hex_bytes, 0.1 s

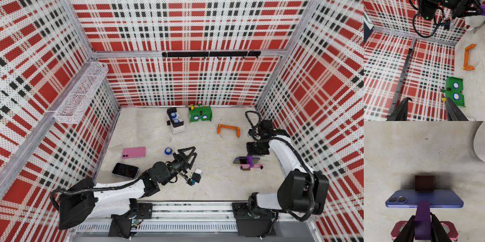R 387 760 382, 0 99 15, 100 0 1, 18. L 54 619 321, 77 -9 63, 18 98 -8, 50. Camera 885, 0 77 63, 100 0 0

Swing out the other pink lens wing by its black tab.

800800800800800800F858008008008008008007A9
